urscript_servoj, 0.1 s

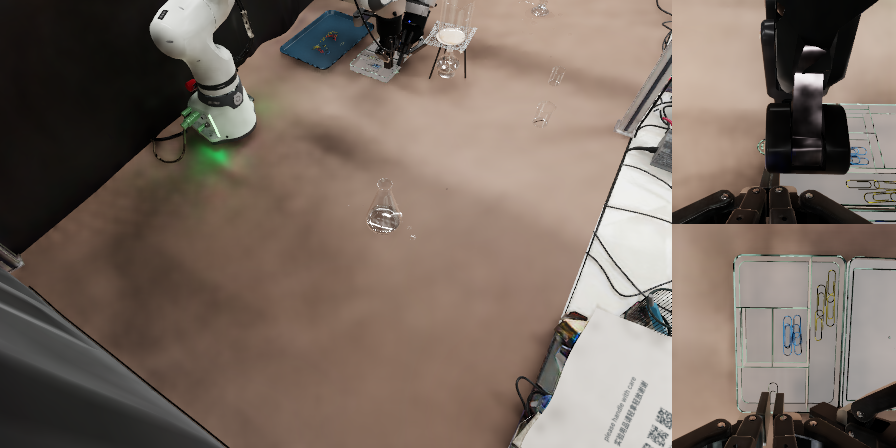R joints 11 29 43 -131 -38 149 -98, 283 -89 47, 2 1 -100, 0 100 1, 7. L joints -68 35 6 -118 -113 159 134, 300 -40 28, 0 -64 -77, -100 1 0, 2. Camera 845 -1142 900, -36 44 -82, 83 55 -7
servoj([0.1955, 0.5046, 0.7445, -2.2903, -0.6560, 2.5935, -1.7094]) # right
rq_move(234) # right
servoj([-1.1827, 0.6030, 0.0987, -2.0532, -1.9637, 2.7704, 2.3428]) # left
rq_move(249) # left

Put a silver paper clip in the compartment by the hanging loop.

servoj([0.2021, 0.5294, 0.7392, -2.2735, -0.6498, 2.5807, -1.7044]) # right
rq_move(235) # right
rq_move(255) # left
